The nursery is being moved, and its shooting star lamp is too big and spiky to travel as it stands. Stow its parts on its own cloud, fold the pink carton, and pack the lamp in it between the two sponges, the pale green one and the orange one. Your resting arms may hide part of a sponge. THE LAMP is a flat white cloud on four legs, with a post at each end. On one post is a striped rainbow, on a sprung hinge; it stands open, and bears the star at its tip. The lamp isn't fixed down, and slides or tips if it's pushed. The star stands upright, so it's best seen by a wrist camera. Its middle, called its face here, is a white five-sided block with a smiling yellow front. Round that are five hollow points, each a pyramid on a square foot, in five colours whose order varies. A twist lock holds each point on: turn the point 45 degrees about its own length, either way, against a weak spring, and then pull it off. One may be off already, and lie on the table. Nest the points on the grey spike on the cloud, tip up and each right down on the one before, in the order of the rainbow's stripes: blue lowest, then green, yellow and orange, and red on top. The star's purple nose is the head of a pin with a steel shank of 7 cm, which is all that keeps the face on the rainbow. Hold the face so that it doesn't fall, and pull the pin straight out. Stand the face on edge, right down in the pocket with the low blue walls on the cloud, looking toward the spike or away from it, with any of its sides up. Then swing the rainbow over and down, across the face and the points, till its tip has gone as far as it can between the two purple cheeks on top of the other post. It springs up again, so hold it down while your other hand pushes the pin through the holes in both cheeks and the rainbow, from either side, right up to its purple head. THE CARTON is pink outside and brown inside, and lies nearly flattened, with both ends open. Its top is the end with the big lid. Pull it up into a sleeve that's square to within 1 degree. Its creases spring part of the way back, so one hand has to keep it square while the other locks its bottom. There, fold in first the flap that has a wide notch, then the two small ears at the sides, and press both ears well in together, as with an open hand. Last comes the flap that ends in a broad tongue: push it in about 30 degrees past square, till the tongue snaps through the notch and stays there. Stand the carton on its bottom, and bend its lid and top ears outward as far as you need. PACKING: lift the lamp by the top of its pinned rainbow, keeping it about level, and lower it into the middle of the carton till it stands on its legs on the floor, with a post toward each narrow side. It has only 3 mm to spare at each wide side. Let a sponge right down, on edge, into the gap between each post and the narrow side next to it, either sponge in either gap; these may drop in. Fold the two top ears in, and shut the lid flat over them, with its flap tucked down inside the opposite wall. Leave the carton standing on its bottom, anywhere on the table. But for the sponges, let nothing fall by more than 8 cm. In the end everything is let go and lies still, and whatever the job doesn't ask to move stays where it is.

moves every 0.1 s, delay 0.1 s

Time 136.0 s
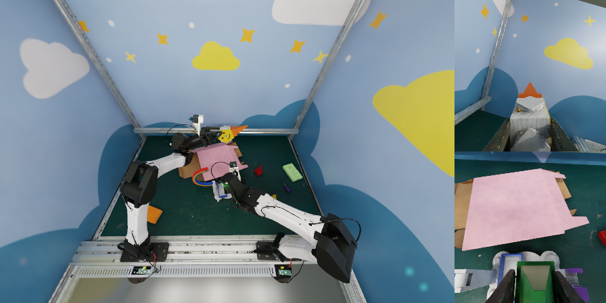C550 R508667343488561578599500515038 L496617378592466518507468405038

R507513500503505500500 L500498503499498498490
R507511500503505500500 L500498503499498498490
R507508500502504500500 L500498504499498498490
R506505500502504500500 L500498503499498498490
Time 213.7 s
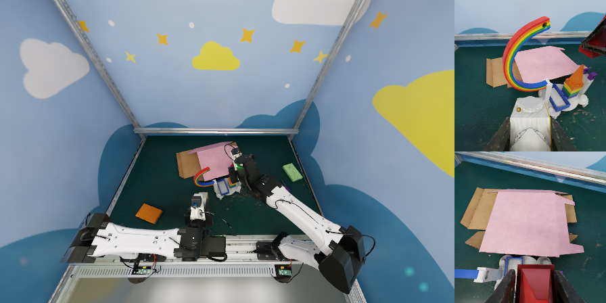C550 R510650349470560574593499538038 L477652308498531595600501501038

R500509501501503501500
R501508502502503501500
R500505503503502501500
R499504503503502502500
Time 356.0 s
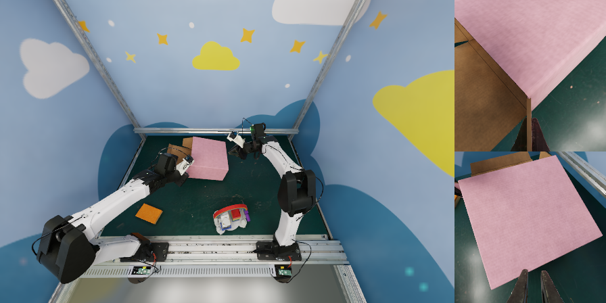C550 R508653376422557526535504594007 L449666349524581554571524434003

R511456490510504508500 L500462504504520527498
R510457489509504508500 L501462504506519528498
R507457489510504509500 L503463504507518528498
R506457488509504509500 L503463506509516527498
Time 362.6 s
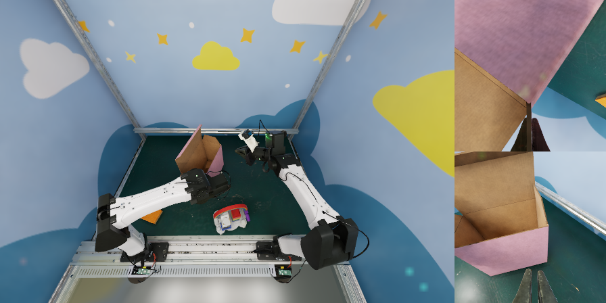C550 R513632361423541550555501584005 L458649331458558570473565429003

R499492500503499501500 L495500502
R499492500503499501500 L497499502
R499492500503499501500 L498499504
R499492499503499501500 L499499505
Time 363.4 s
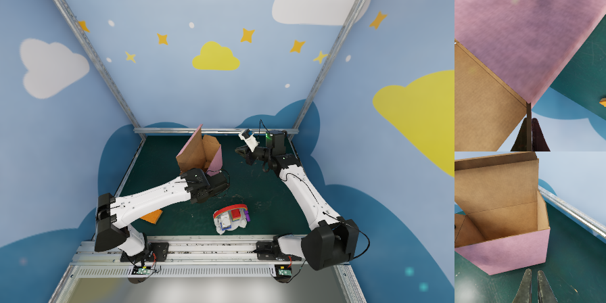C550 R513631361423540550555500584005 L458649334458557571474568431003

R499496500
R499496500
R499496500
R499496500
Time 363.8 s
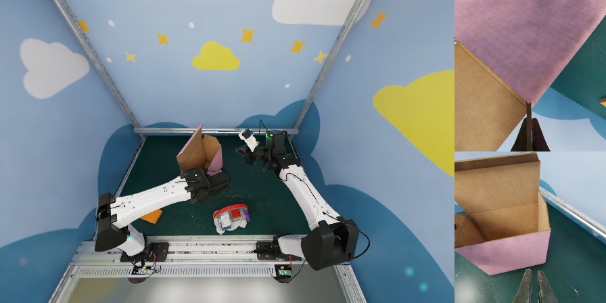C550 R513630361423539550555500584005 L458649334458557571474567431003

R500497500
R500497500
R500497500
R500497500
R500497500
R500497500
R500497500
R500498500
R500498500
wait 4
R490500505
R479500509500501500500
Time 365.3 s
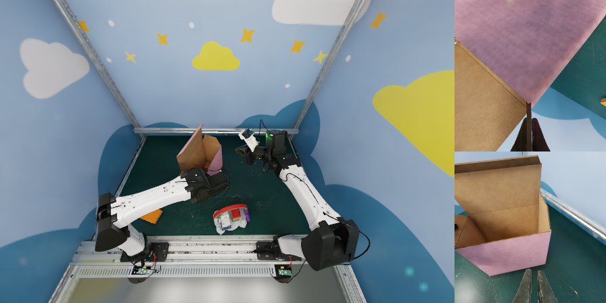C550 R512630361422538550554500584005 L458649334458557571474567431003

R467501514500503501500
R462506522499505500500
R469510525498507500500
R470510528498508500500
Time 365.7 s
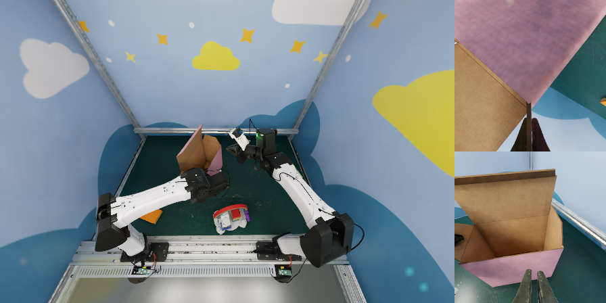C550 R498629363420537548551499586005 L458649334458557571474567431003

R469508528499509500500
R470506526499508500500
R468506526499508500500
R467507528499509500500
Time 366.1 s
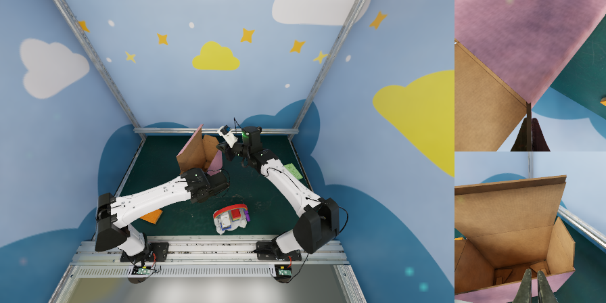C550 R488629367421536550553499585005 L458649334458557571474567431003

R470507527499509500500
R467509526499508500500
R467510527499508500500
R469509526500508500500
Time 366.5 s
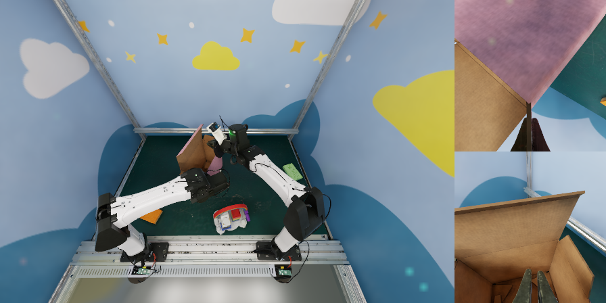C550 R475629372422536552555499583005 L458649334458557571474567431003

R467509525500508501500
R466508525500508501500
R476506523500507501500
R477506522501506501500
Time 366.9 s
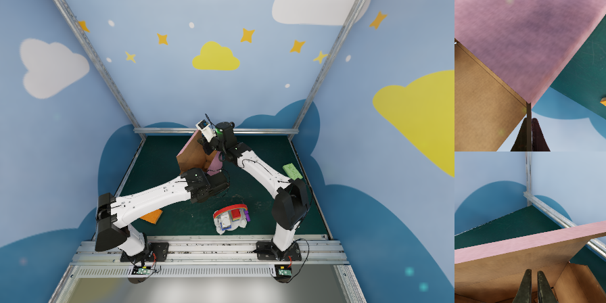C550 R464629376423534553556499583005 L458649334458557571474567431003

R477507521501506501500
R472510522501506501500
R468516521500505500500
R469524520499504499500
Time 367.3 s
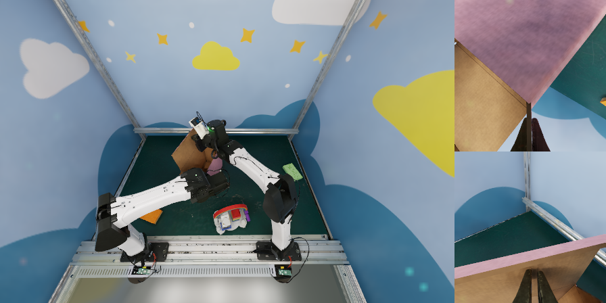C550 R456628380423532556558498581005 L458649334458557571474567431003

R471529519498504499500
R492527514496509498500
R510522510495513497500
R530517507495519496500
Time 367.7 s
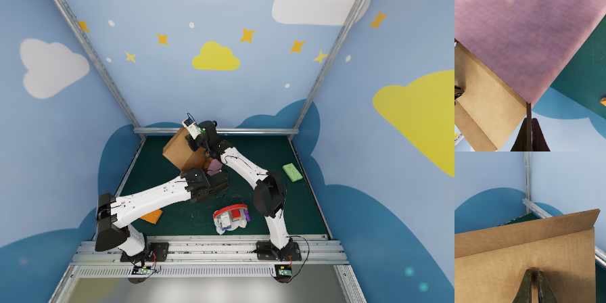C550 R451633383426533558561499579005 L458649334458557571474567431003

R544514504495524496500
R540504503497521498500
R543493503500522500500
R547491503500524500500
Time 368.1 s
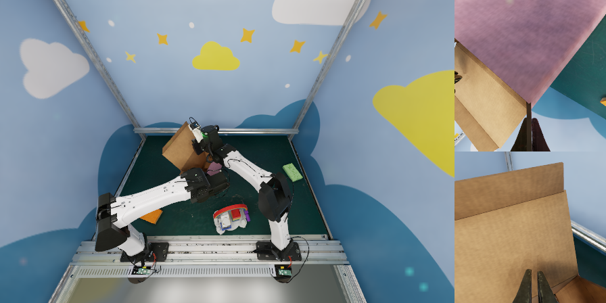C550 R462635381438538568574499568005 L458649334458557571474567431003

R540499503499521499500
R543499504500523499500
R547502503499525499500
R540506502499521499500
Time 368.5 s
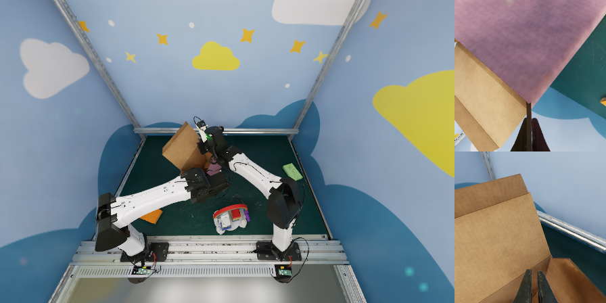C550 R471634380449539577583499556005 L458649334458557571474567431003

R531511504500516499500
R524519505500513499500
R521518512500510499500
R520508520501508500500
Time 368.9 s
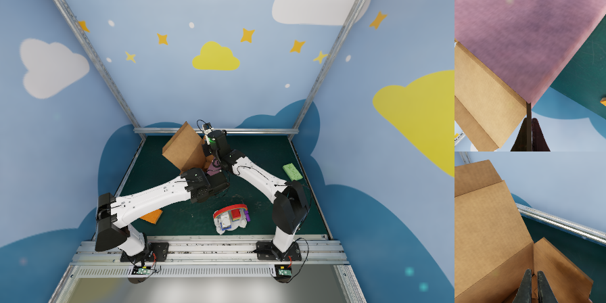C550 R477638380457541581588498548005 L458649334458557571474567431003

R520498529502507502500
R519498534502506502500
R514505536502504501500
R510516535500502499500
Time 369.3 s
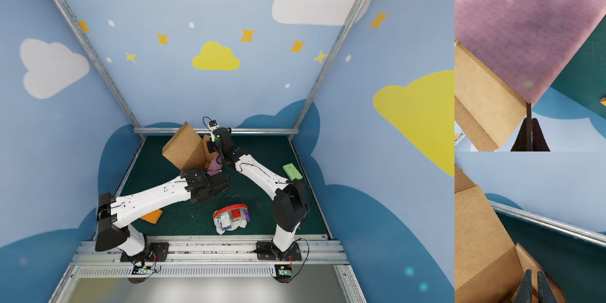C550 R482635388459537584590500544005 L458649334458557571474567431003

R508514518499501498500
R507508502498500497500
R507496483498500497500
R509489470498499496500
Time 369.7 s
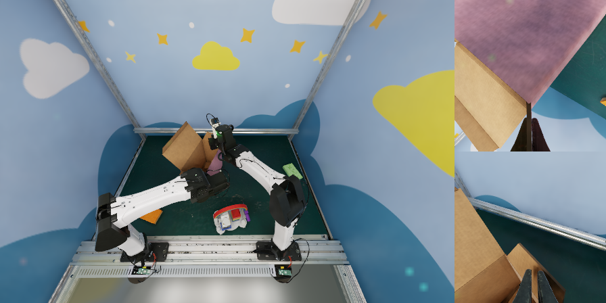C550 R484636389459539582589500545005 L458649334458557571474567431003

R511488470499499496500
R510486467499499496500
R509493470498499496500
R509502471496499494500
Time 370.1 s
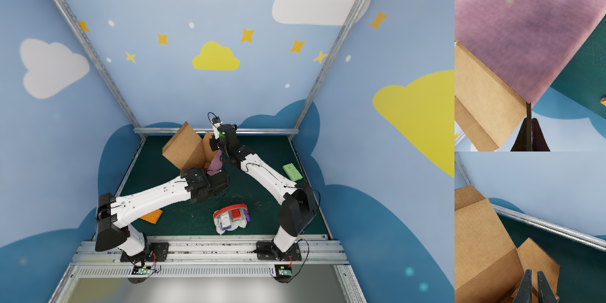C550 R485627381456536582588500547005 L458649334458557571474567431003

R509509480496500494500
R508509484496501494500
R508510486496501495500
R508509485497501495500
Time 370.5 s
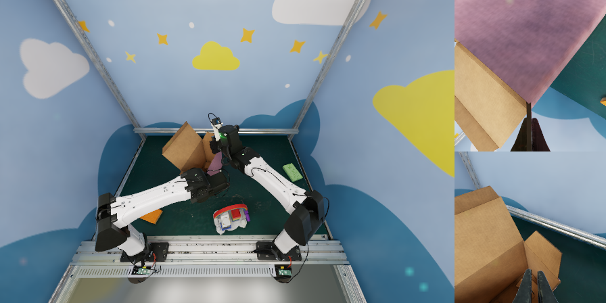C550 R486625374454539580587500550005 L458649334458557571474567431003

R508507486497501495500
R508506488498502496500
R508507490498502496500
R508508491498502496500
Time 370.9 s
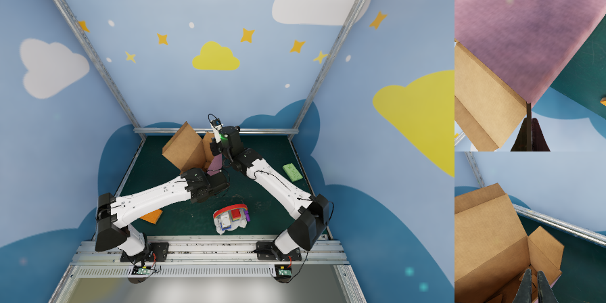C550 R486623371453539579586500551005 L458649334458557571474567431003

R508509491498502495500
R508509492498502495500
R507511495498502495500
R507512497498503496500
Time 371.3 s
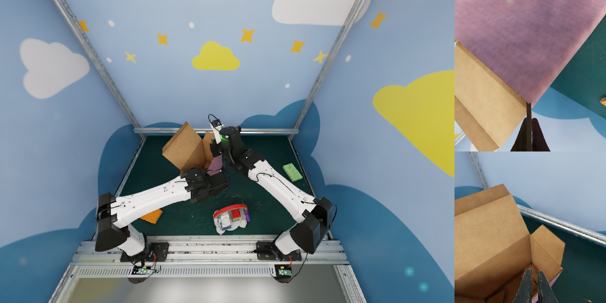C550 R486622368453539579586499552005 L458649334458557571474567431003

R507513499498503496500
R507513499498503496500
R507512500498503496500
R507512500498503496500
